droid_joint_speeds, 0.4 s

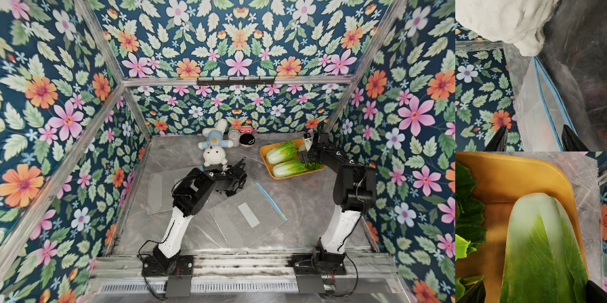R joints -8 114 80 -17 5 -21, 506 -389 94, 61 -17 -77, 10 -95 30, 84. L joints -41 128 79 -37 -68 5, 404 168 53, 62 70 -36, -26 -26 -93, 49. Camera -124 52 890, 64 1 -77, 0 -100 -1

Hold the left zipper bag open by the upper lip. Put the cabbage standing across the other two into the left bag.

[-0.05, 0.12, -0.03, 0.16, -0.02, -0.09, 0.15, 0.12, -0.04, -0.12, 0.28, 0.01, 0.21, 0.51]
